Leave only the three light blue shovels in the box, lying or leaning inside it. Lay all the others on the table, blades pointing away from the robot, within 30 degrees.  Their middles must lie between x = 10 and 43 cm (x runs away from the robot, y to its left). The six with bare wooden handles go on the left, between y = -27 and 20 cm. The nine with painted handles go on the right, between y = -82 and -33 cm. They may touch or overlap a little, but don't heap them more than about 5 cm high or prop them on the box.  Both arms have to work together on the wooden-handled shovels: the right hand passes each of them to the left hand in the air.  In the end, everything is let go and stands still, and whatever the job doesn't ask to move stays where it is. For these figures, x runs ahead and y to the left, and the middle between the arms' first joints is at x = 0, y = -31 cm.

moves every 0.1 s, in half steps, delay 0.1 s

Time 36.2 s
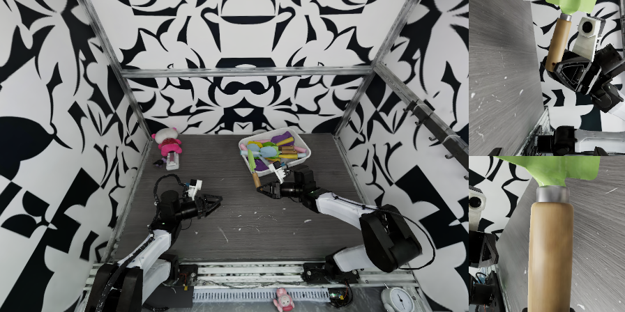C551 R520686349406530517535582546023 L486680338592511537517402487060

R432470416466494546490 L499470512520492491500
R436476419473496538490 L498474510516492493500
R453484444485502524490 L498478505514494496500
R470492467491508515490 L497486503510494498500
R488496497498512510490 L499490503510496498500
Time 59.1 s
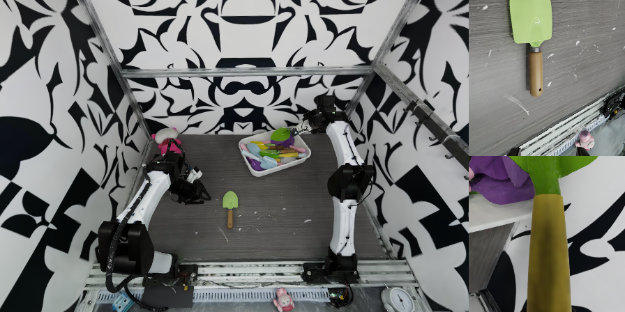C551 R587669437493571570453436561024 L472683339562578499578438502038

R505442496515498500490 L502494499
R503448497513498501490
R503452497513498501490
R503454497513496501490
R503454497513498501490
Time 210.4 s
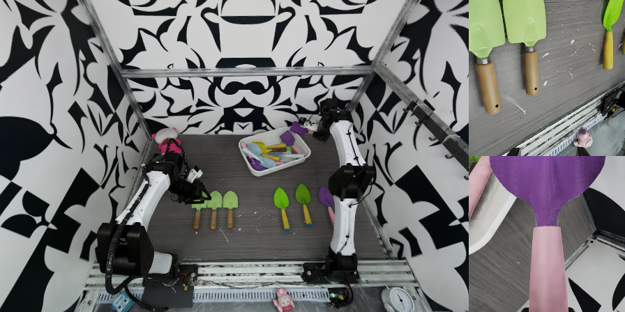C551 R605677425523585548546447571023 L472681339564577499577436501038

R499510503
R499510503
R502510495
R503512488499502503490
R513512459501506506490
R519494439505510511490
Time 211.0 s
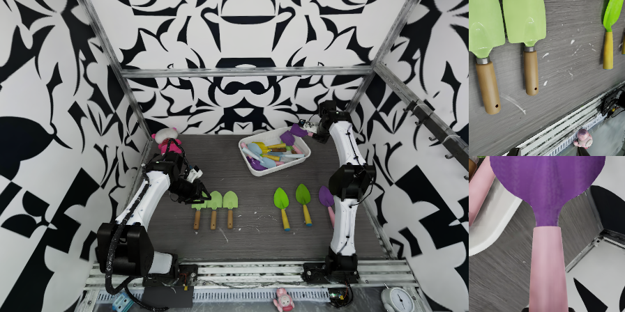C551 R605682422522587543546452574023 L472681339564577499577436501038

R532472415514520518490
R543456409523528523490
R547466389522536530490
R547480380519540533490
R544496373515544539490
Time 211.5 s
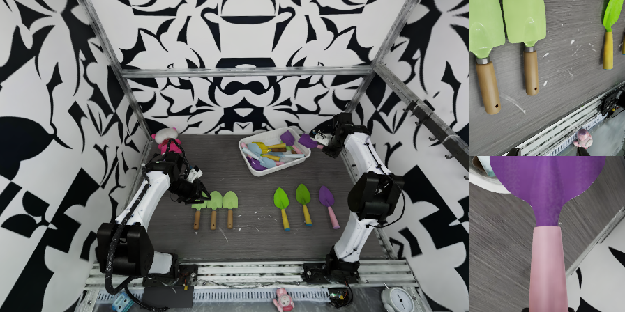C551 R612680399519589542561456566023 L472681339564577499577436501038

R541504370514548542490
R538510369511550545490
R537512367510550546490
R535518366507548545490
R530528362504546544490
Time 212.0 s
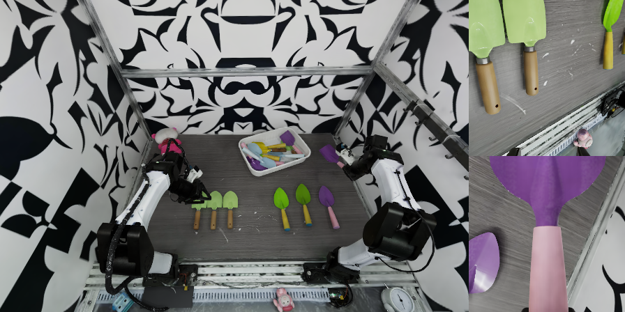C551 R624681369512590542588470538023 L472681339564577499577436501038

R523548360500542544490
R520564362498538545490
R510596386497532543490
R503618409497526538490
R492624447500512529490
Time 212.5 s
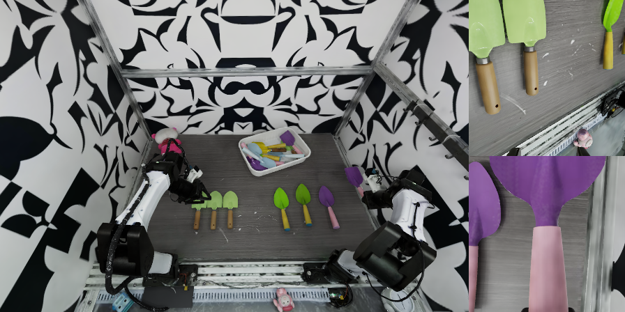C551 R634692340504592539600493506023 L472681339564577499577436501038

R494614476505504515490
R500594500508498508490
R503582507510496502490
R507564510509496500490
R504554509509496500490
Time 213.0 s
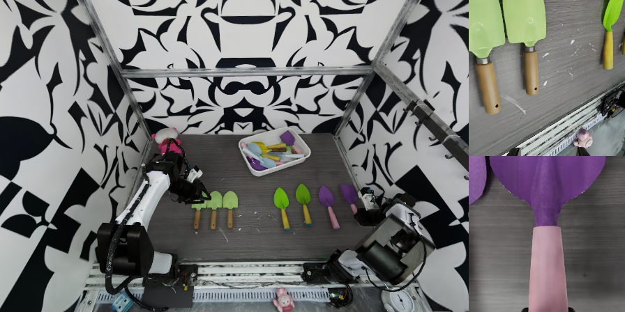C551 R633712333498593537600502501023 L472681339564577499577436501038

R501544508507496501490
R496540506505498502490
R494528505504498505490
R490520502502498505490
R489516500501498508490
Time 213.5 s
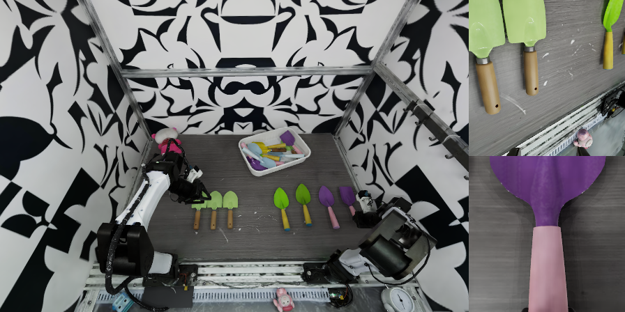C551 R634718334500592539600499501023 L472681339564577499577436501038

R487516499501498508490
R484516498500498509490
R484516498500498509490
R483516497500498509490
R483516497500498509490
R483516497500498509490
R483516497500498509490
R483516497500498509490
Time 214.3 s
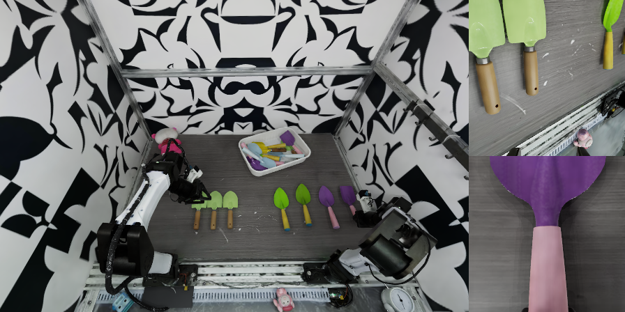C551 R635718335501592540600499501023 L472681339564577499577436501038

R485514496500498509490
R489508496499498507490
R495504498
hold
hold
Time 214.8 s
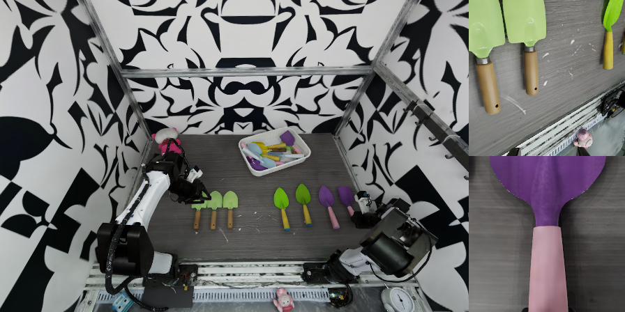C551 R633720335497592540600502502023 L472681339564577499577436501038

hold
R497498499501500502516
R497494499500500500516
R497476493500500500514
R498460486
R491412495499498498500
R484370507499496494500
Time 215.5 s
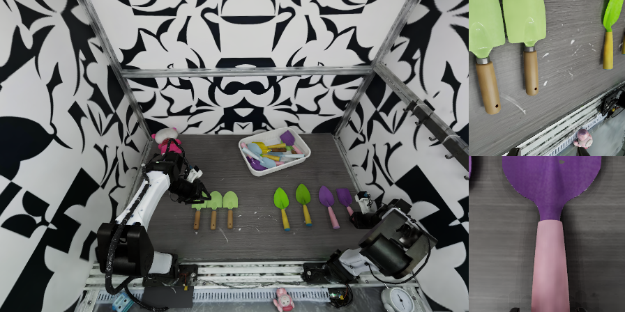C551 R632717334496591540600503502038 L472681339564577499577436501038

R465362544500492491500
R440378566499490492500
R425420586493492494500
R430444595490498491500
R442460607492502486500
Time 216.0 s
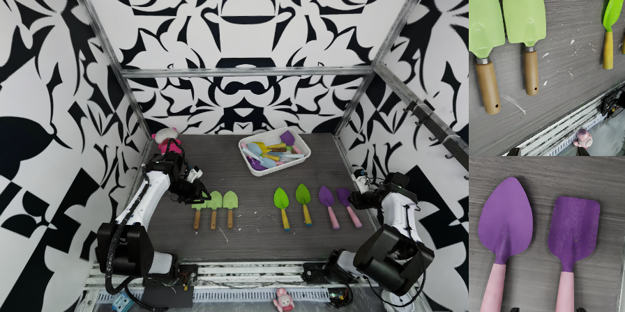C551 R623693349497589545599495516038 L472681339564577499577436501038

R451466616496504480500
R456470623498504477500
R458468632504502474500
R459468639507500473500
R458470641509500472500
